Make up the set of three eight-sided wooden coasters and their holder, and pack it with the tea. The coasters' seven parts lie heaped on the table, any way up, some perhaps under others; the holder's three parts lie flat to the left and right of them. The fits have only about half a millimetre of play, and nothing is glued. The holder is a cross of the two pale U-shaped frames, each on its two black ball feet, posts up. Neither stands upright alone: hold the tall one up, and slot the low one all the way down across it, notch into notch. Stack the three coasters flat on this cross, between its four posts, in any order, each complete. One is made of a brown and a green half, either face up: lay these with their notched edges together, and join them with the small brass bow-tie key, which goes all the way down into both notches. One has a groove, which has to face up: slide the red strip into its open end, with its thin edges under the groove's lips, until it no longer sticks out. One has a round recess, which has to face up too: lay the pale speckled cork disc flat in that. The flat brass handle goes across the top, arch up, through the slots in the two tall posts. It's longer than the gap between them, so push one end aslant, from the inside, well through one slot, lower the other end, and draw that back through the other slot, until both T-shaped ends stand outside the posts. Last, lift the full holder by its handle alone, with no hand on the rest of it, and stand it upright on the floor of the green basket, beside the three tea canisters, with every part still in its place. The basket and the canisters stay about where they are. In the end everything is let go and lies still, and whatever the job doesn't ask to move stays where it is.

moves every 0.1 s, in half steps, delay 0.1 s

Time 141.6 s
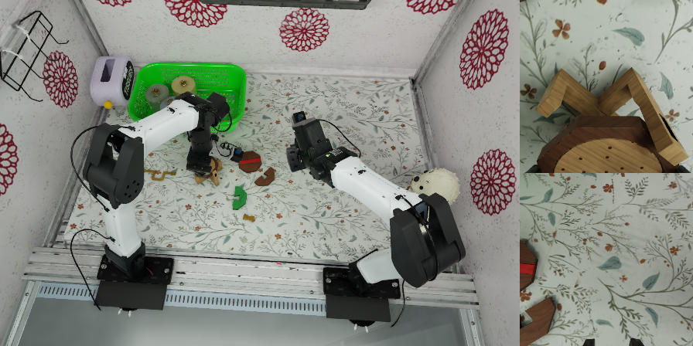C562 R525697372486576563596495528021 L455713371495600496487495401076

L502508504
L502512500
L500512500
L500510500
L502508502
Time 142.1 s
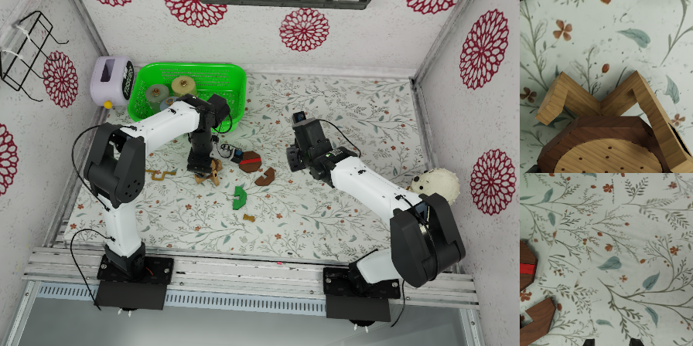C562 R525697372486576563596495528021 L456715371495600496487495401076

L502508500
L502510498
L500508498
L500504500
hold
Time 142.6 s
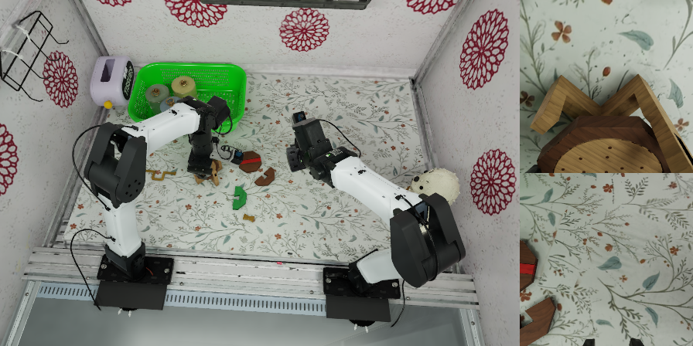C562 R525697372486576563596495528021 L455716371495600496487496401076

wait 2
L504500504
L505500508
L505500510504498500500
L507496512
L507496512
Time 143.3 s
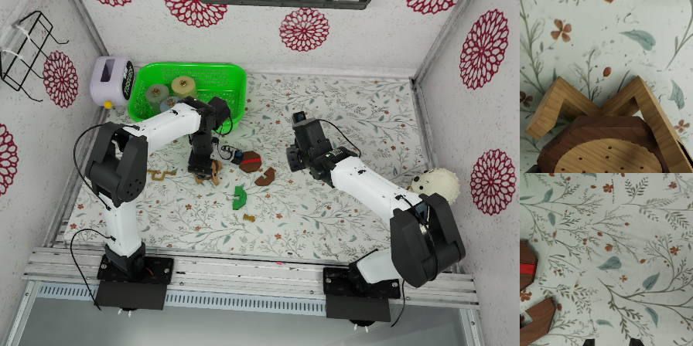C562 R525697372486576563596495528021 L455717371494600496489495401076

L507496512
L507496512
L507496512
L507496512
L507496510
L505496508
L502496504
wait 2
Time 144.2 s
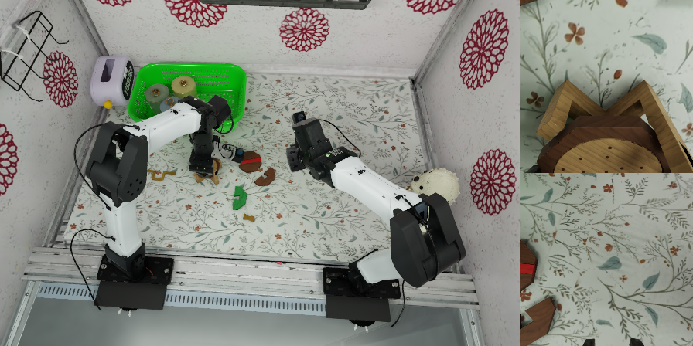C562 R525697372486576563596495528021 L456717373495600498489498401076

L500500496
L500500494
L500500494
L500500496
L500500494
L500500496
L500500496
L500502496
L502504496
L502506498
L500510498
L500512498
L500514498
L500514498
L500512498
L500512498
L500512498
L500512498
L500510498
L500506498
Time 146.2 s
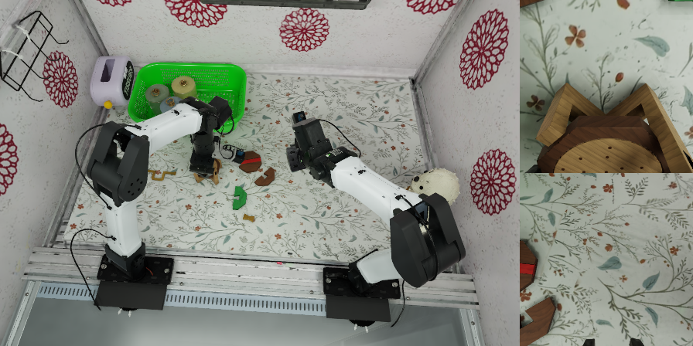C562 R525697372486576563596495528021 L456718373495600498489498401076

hold
hold
hold
L502506500502500496500
L504512504504500494500
L504516504505500492500
